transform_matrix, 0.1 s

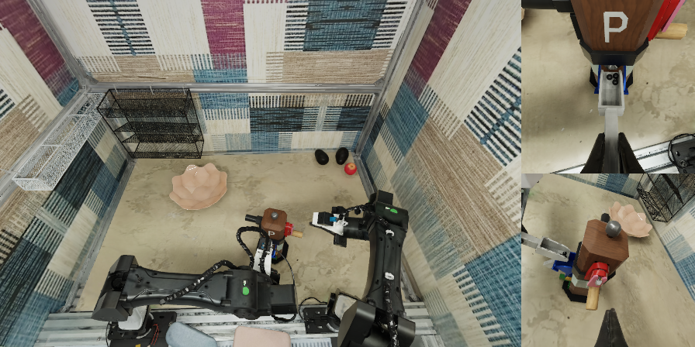R 207 -232 247, 38 79 -48, 91 -22 36, 0. L 105 -78 176, 65 -17 -74, -25 -97 -1, 12. Camera -132 -73 893, 64 -1 -77, -3 -100 -1
right matrix: -0.176 0.909 0.379 0.207 0.573 -0.219 0.790 -0.232 0.800 0.356 -0.483 0.247; gripper: 0.000
left matrix: 0.714 -0.253 0.653 0.105 -0.191 -0.967 -0.167 -0.078 0.674 -0.006 -0.739 0.176; gripper: 0.012

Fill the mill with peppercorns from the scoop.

right matrix: -0.178 0.908 0.380 0.207 0.573 -0.219 0.790 -0.232 0.800 0.358 -0.481 0.247
left matrix: 0.822 -0.277 0.498 0.106 -0.234 -0.961 -0.149 -0.079 0.520 0.006 -0.854 0.187; gripper: 0.000
